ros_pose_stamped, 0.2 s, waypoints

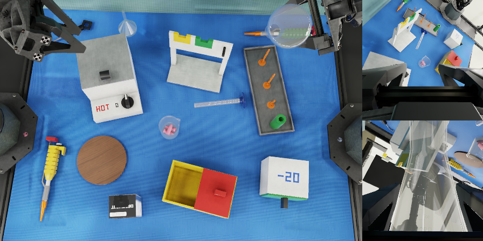R 202 -205 211, -2 81 -59, -84 -33 -43, 56. L 106 187 319, 2 -75 -67, -82 -39 41, 51. Camera -180 4 819, 27 0 -96, 3 -100 1
right_pose: {position: {x: 0.2025, y: -0.2053, z: 0.2112}, orientation: {x: -0.785, y: 0.423, z: 0.225, w: 0.393}}
right_gripper: {position: 0.0559}
left_pose: {position: {x: 0.1061, y: 0.1869, z: 0.3194}, orientation: {x: 0.811, y: -0.420, z: 0.198, w: 0.357}}
left_gripper: {position: 0.0514}

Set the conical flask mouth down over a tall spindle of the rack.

right_pose: {position: {x: 0.2210, y: -0.2101, z: 0.2008}, orientation: {x: -0.741, y: 0.476, z: 0.299, w: 0.367}}
right_gripper: {position: 0.0153}
left_pose: {position: {x: 0.1062, y: 0.1871, z: 0.3196}, orientation: {x: 0.811, y: -0.420, z: 0.197, w: 0.357}}
left_gripper: {position: 0.0522}
